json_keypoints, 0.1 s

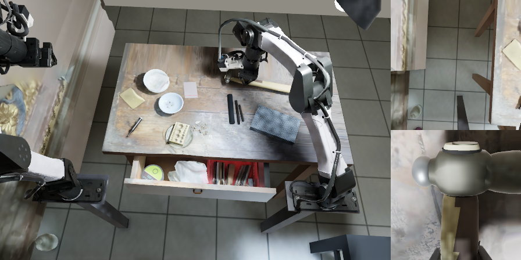R 434 -167 44, 2 1 -100, 99 -16 2, 26. L 273 450 304, 43 2 -90, 4 -100 0, 92. Camera -214 8 886, 45 1 -89, 3 -100 1
{"right": {"points": [432.1, -168.6, 163.6, 411.5, -163.7, 43.2, 456.9, -170.9, 44.0]}, "left": {"points": [221.2, 448.4, 412.8, 274.8, 394.5, 304.5, 270.2, 506.2, 304.3]}}

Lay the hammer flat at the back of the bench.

{"right": {"points": [434.0, -173.0, 138.0, 421.9, -173.1, 18.2, 441.6, -176.3, 17.8]}, "left": {"points": [221.2, 448.4, 412.9, 274.9, 394.5, 304.6, 270.3, 506.2, 304.4]}}
